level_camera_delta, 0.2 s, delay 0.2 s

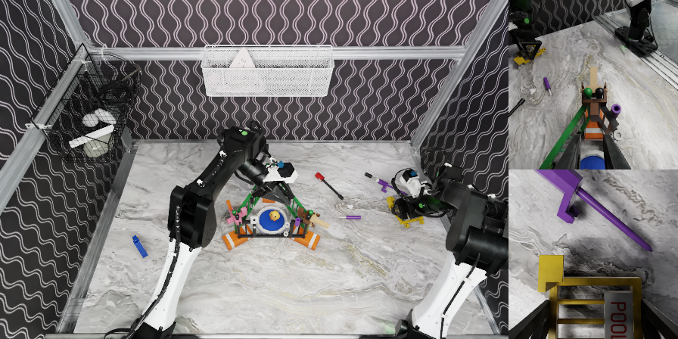R 500 873 540, -15 90 41, 97 5 26, 81. L 90 716 477, 75 50 -42, -49 1 -87, 23. Camera 891, -1 78 63, 100 1 0

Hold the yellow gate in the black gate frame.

R409417522518467505490 L500500500500500500501
